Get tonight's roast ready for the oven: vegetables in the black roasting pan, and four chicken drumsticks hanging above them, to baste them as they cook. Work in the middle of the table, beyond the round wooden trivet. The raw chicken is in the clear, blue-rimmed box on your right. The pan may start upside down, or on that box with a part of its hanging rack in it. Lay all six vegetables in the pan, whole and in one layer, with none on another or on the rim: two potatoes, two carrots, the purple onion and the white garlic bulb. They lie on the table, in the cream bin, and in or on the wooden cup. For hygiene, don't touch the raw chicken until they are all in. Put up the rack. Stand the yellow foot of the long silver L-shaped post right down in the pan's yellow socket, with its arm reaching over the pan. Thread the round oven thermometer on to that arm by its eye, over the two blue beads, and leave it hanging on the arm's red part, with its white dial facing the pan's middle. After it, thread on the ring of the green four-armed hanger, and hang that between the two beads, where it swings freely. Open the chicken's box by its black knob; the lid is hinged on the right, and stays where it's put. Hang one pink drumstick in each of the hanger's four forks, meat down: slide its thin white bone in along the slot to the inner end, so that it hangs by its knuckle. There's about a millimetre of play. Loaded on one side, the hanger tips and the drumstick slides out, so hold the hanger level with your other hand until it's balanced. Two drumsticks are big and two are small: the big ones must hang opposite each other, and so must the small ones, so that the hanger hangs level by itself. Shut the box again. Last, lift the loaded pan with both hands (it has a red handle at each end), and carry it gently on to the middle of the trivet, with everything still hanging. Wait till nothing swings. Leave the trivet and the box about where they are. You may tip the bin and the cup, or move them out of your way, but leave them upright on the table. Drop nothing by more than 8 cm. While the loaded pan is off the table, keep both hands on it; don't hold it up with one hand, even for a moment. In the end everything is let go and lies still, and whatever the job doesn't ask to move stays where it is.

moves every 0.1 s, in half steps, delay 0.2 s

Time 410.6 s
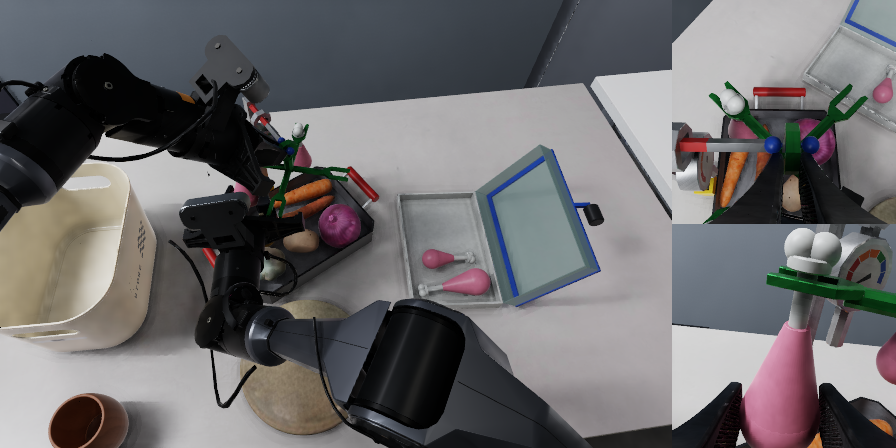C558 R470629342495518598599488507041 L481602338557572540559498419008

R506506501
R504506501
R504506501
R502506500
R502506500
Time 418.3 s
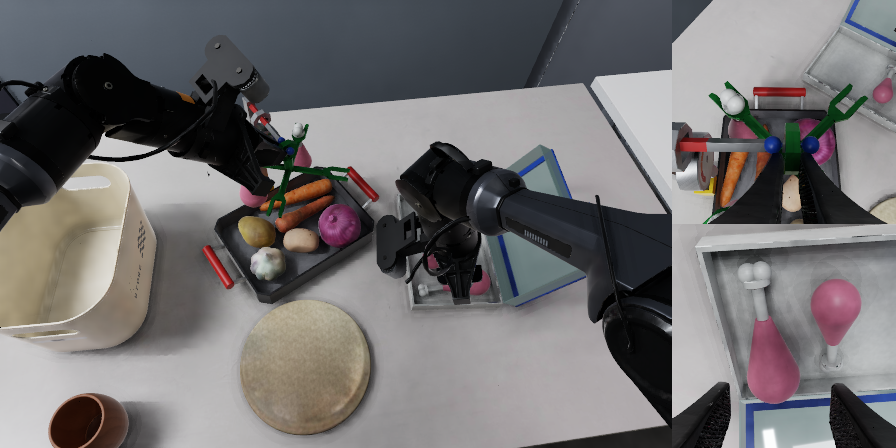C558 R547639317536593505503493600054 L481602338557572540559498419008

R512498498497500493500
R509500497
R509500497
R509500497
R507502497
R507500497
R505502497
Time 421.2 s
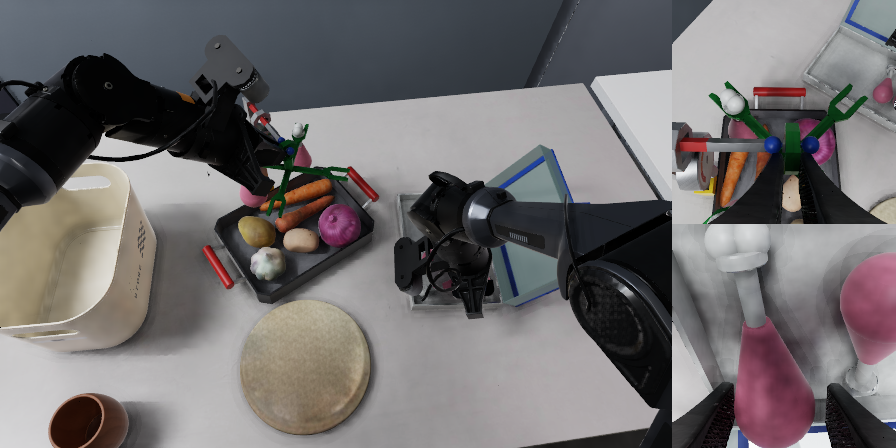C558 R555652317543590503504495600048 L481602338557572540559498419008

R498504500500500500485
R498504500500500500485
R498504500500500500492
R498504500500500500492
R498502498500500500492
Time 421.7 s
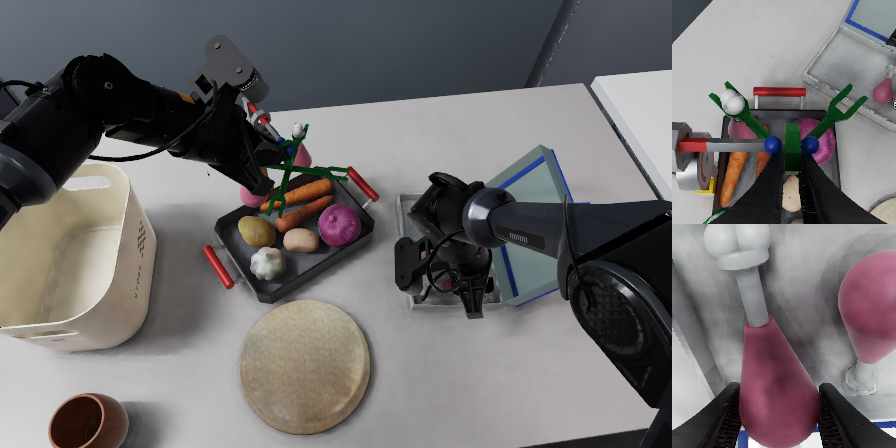C558 R555652317543590503504494600041 L481602338557572540559498419008

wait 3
R500484498 L500498500
R500468498 L500498502
R491448503503500509490
R485430506506502515490
R471432516511506530490
R462442522514510541490
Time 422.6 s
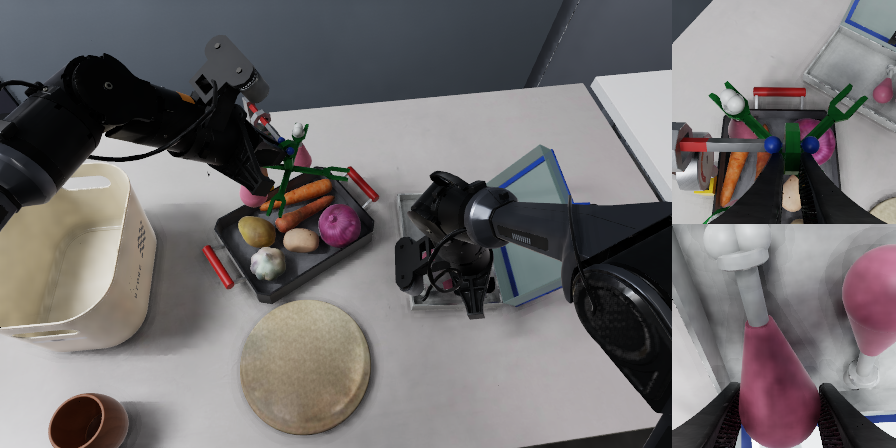C558 R554648317541591504504494600041 L481602338557572540559498419008

R461456530519512544490
R461462540524512542490
R473468554531514535490
R486472561534516530490
R503478571541518523490
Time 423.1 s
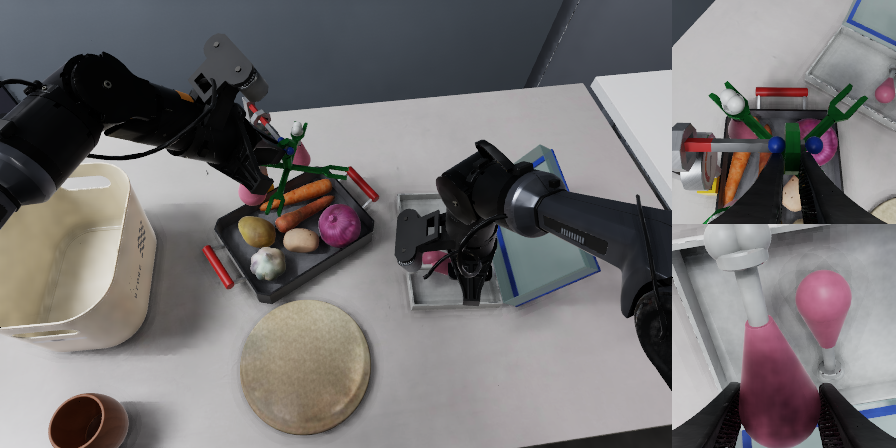C558 R549643321518598510515487598041 L480601338556572540559499419008

R512480579546520517490
R515478585550522516490
R516474590550520514490
R512472587550516518490
R507472584549514522490
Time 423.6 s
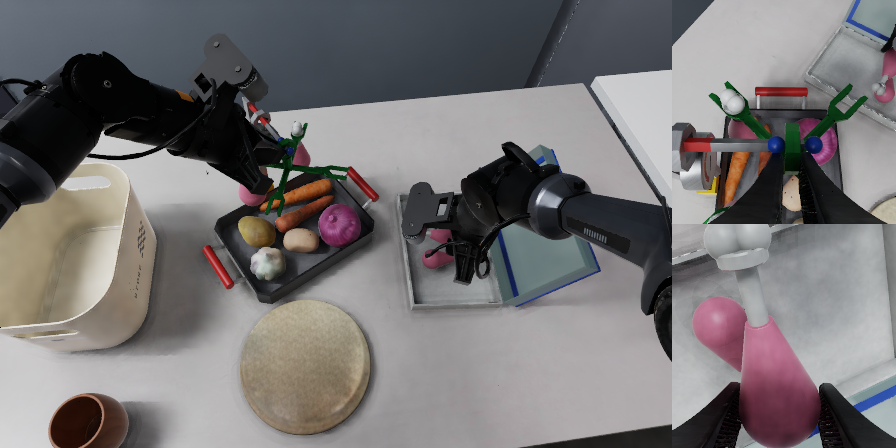C558 R551643334510593534530465588041 L480602338556572540559499419008

R498474577546512528490
R491472571544508531490
R480468562541504537490
R475466555538502541490
R467466543533498544490
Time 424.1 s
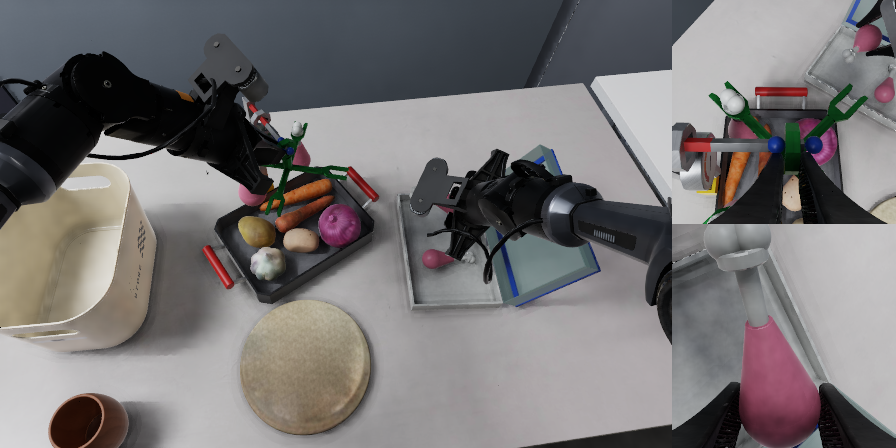C558 R550641346498581558545449573041 L480602338556572540559499419008

R462464534529496545490
R456462521523492548490
R451462512519490548490
R451462502514488549490
R450462494510486548490
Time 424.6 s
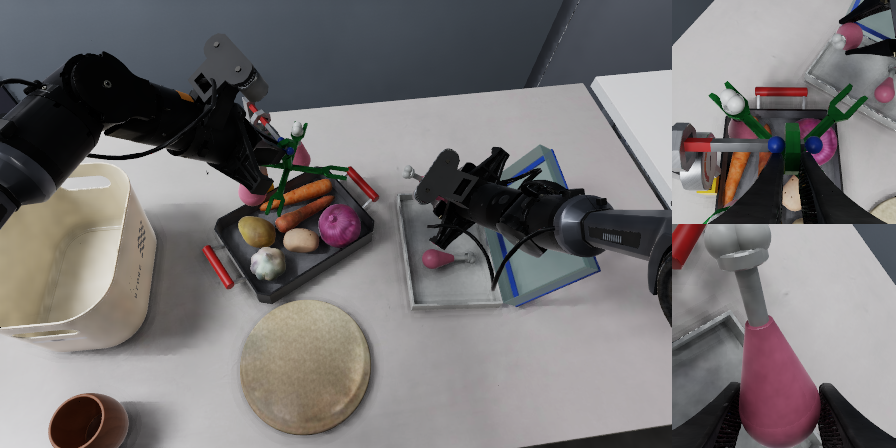C558 R543639351474567569559454567041 L480602338556572540559499419008

R452462486506486550490
R453460480502484549490
R453460474498484548490
R454460468496484548490
R457460463494484548490
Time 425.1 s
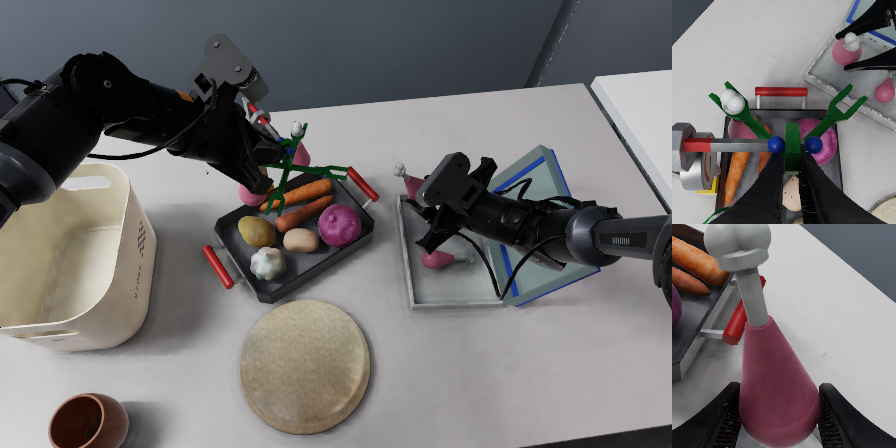C558 R534636347449555566564473572041 L480602338556572540559499419008

R460458459492482547490
R464456458491482545490
R467456454489482545490
R466458458488482539490
R467460464488484535490
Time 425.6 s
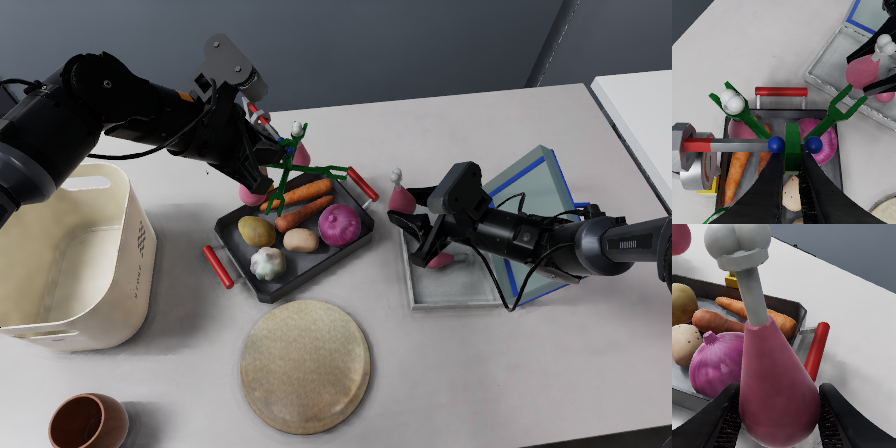C558 R526632337427541555560501580041 L480602338556572540559499419008

R458470485494488523490
R453478503499494516490
R462482512503498509490
R466478523507500505490
R471476528510502504490
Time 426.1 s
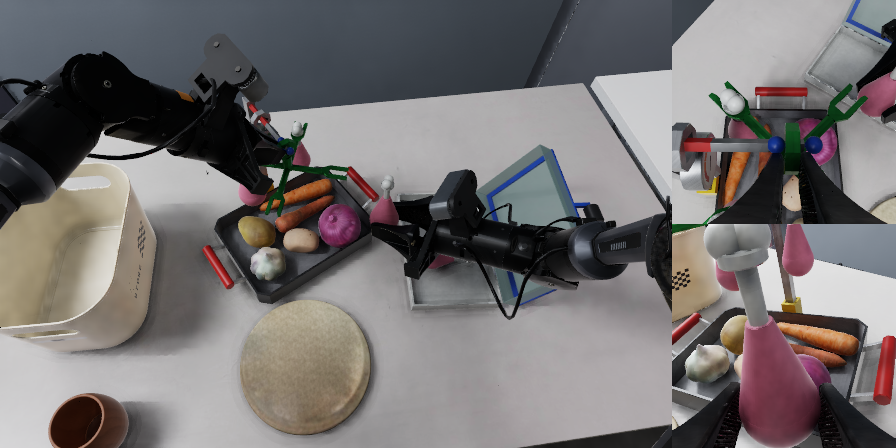C558 R517631330416532543550520584041 L480602338556572540559499419008

R475478530510504504490
R479480529508504501490
R481482527508504501490
R488480524508504501490
R488480524510504502490
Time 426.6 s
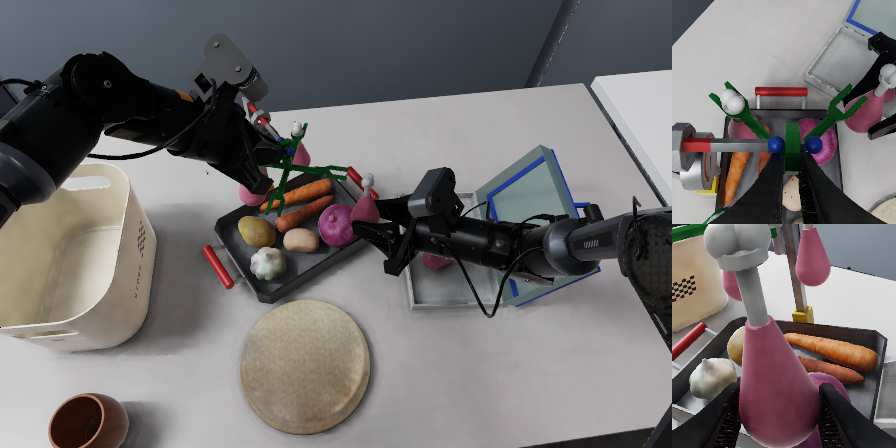C558 R511631332415531542550521584041 L480602338556572540559499419008

R488480524510504502490
R486480526510504502490
R490478525510504502490
R495478521510502500490
R499478520510502500490
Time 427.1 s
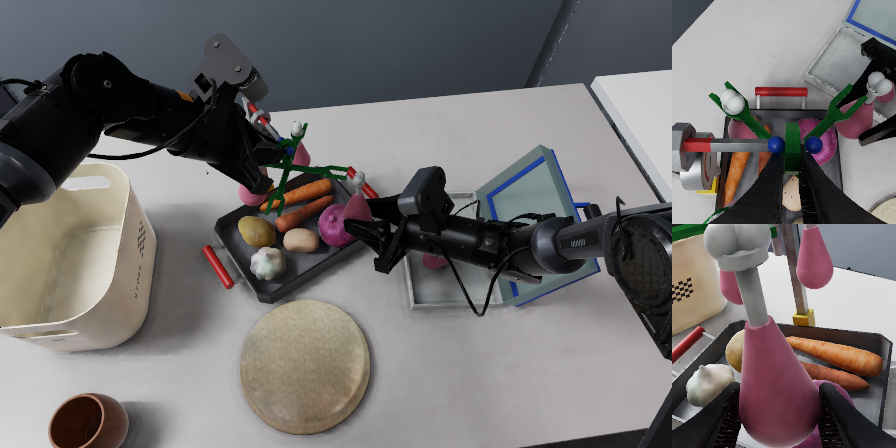C558 R509631333415531543550521584041 L480602338556572540559499419008

R501478520510502500490
R501478520510502502490
R501478520510502502490
R502480514508502501490
R502486511
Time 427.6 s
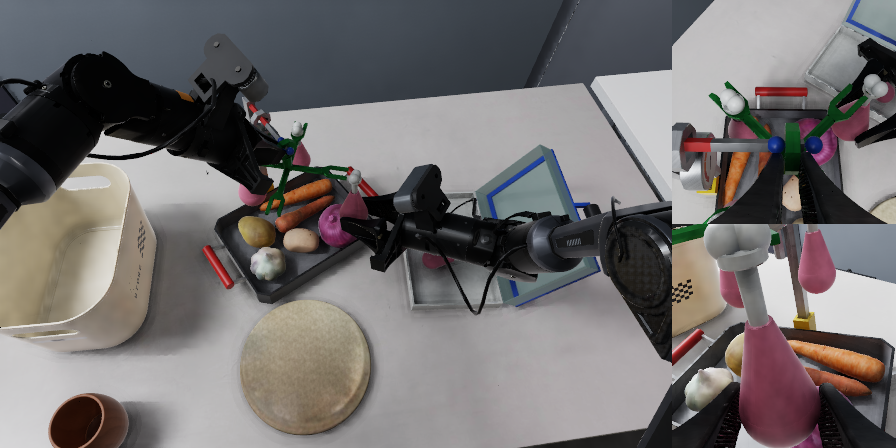C558 R508630334415530543550520584041 L480602338556572540559499419008

R501490506
R501490504
R502492502
R502494502
R502496502
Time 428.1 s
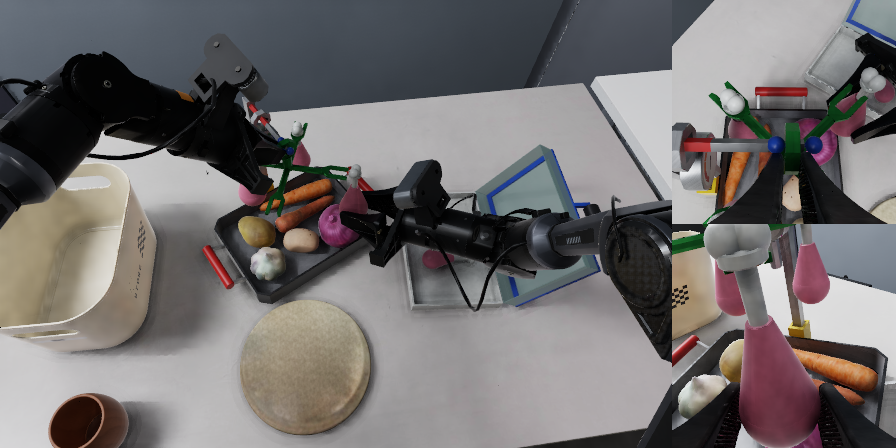C558 R508630335415529544551519584041 L480602338556572540559499419008

R500496500
hold
hold
hold
hold
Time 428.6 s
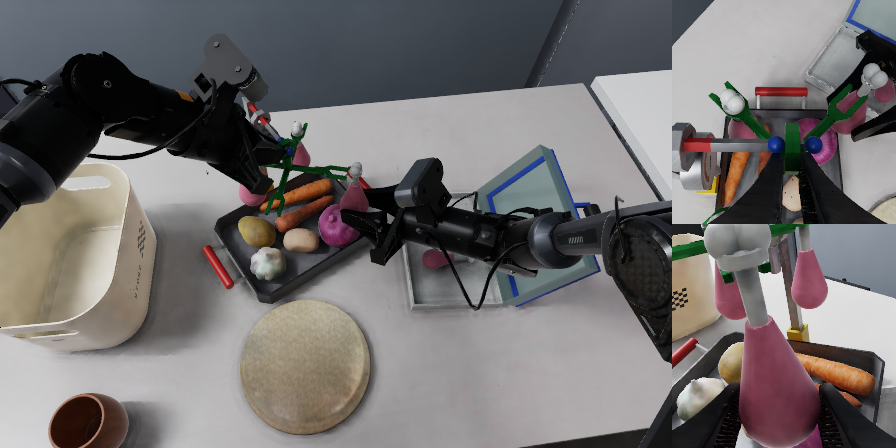C558 R508629336415529545551518584041 L480602338556572540559499419008

hold
R498502500
R498502502
R496504501498500498490
R493504503
R496504501
R496502501
R496502499
R496502499
R494502499
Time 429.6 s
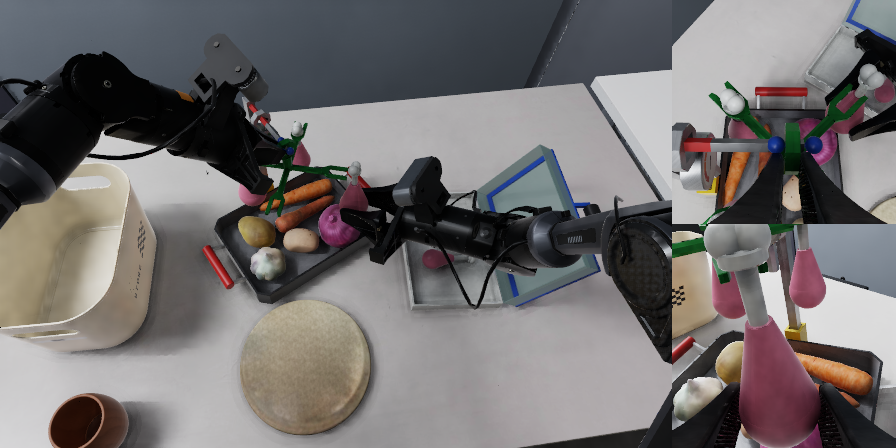C558 R508629336416530545551517584041 L480602338556572540559499419008

R494502499
R494502501
R491502503
R491502503
R491502503
R492504501
R492504501
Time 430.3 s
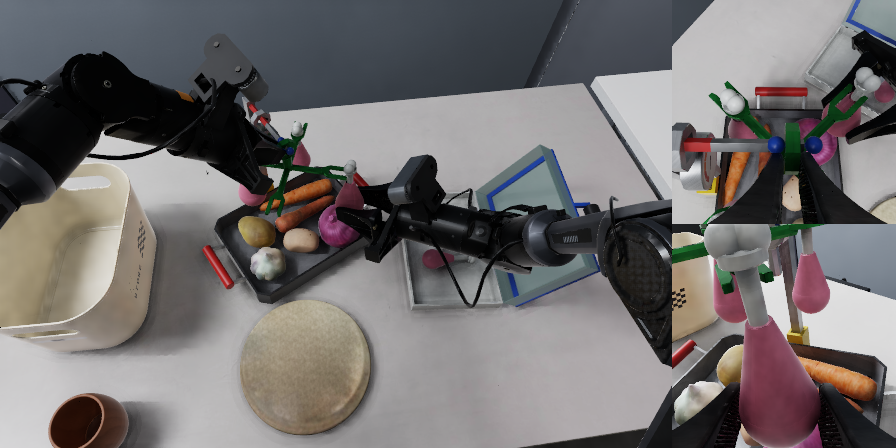C558 R506628336416530545551517584041 L480602338556572540559498419008

R491504503
R491506503
R491506503
R489508502
R489510502
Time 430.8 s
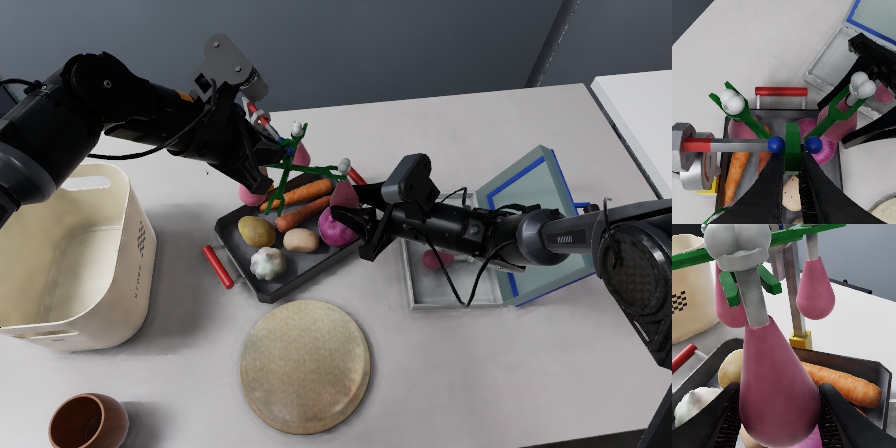C558 R504628337416529545551517584041 L480602338556572540559498419008

R488512502
R488514502
R488514502
R492516501
R494516501
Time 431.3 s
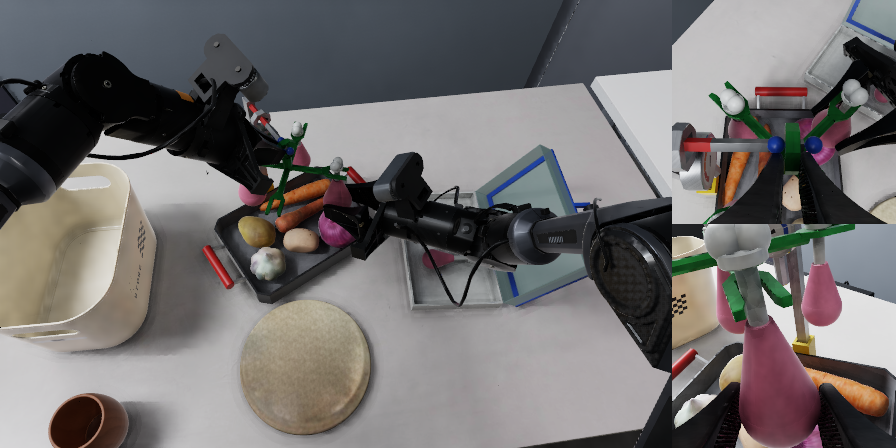C558 R502628337416529545551517584041 L480602338556572540559498419008

R496516501
R498514502
R498512500
R500512500
R500510500
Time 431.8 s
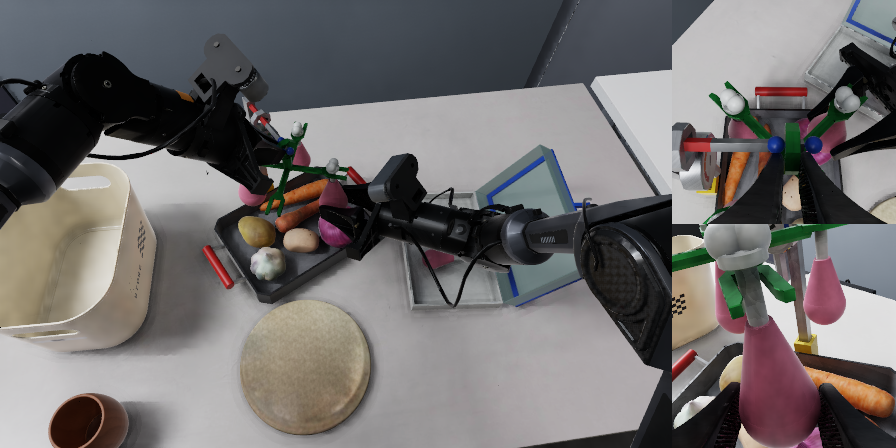C558 R501629337416529545551518584041 L480602338556572540559498419008

R500508500
R500504500
hold
hold
R500502500500500500514
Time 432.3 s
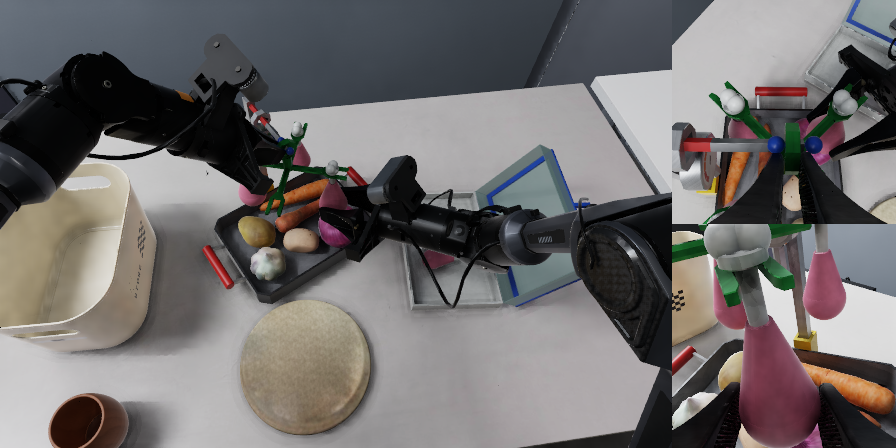C558 R501630337416530545551518584041 L480602338556572540559498419008

R500502500500500500511
R500502500500500500507
hold
hold
hold
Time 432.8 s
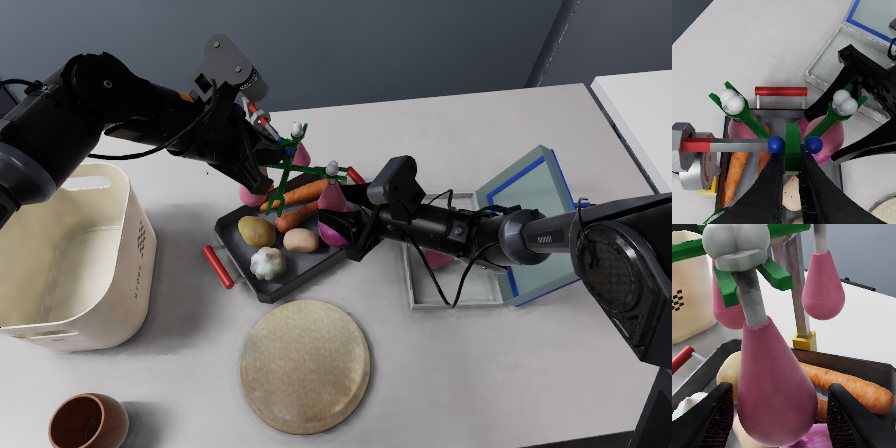C558 R501630338416530545551518584051 L480602338556573540559498419008

R507498493
R516494490
R531492481496502499500
R547486475494504499500
R543486472486512502500
R536488475475520504500
R528494478467528505500
R527500484463534504500
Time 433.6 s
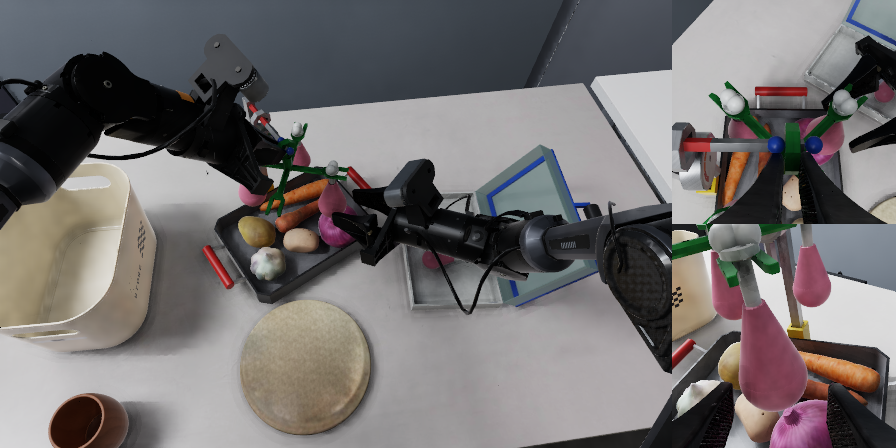C558 R507629335418532547555521581051 L480602338556573540559498419008

R526502488461536504500
R526504488461538504500
R531506495463538504500
R536508500465540502500
R544512513468542499500
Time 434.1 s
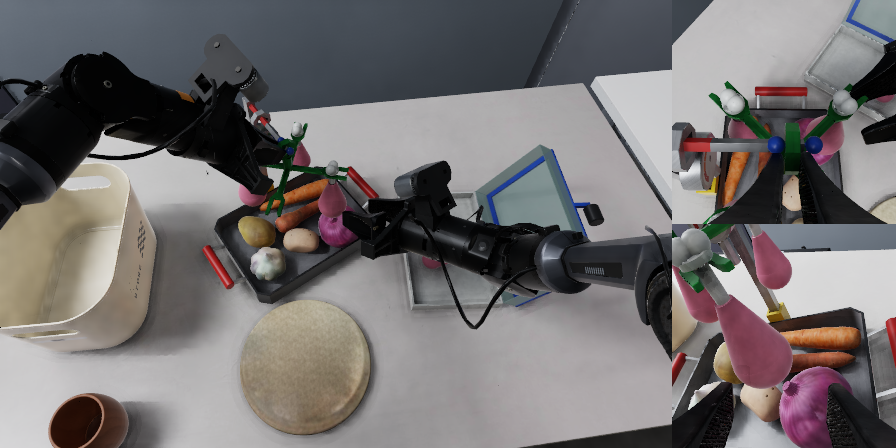C558 R511629332428542556570540560051 L480602338556573540559498419008

R551514522470544497500
R559516534472546498500
R566512543476546498500
R570510546478546498500
R574512544478548497500
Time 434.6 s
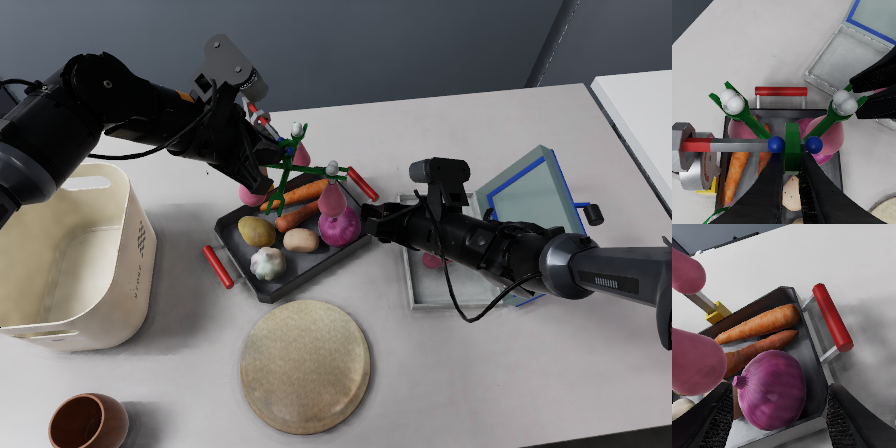C558 R521633337448557564584549525051 L480602338556573540559498419008

R575518536476548498500
R574522530474548498500
R573526522472548500500
R572526518469548501500
R567526509469546503500
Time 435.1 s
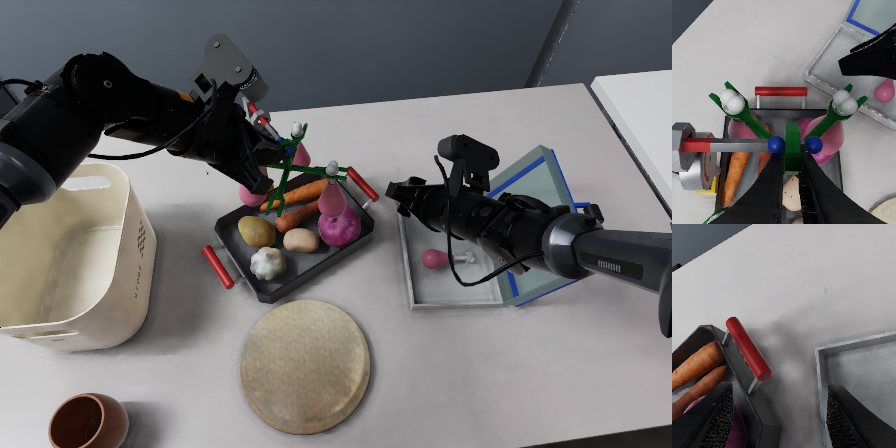C558 R532634344468566568587549494051 L480602338556573540559498419008

R564526504469546505500
R559526495469546505500
R556526491468546507500
R551524484466544509500
R548522481466542509500
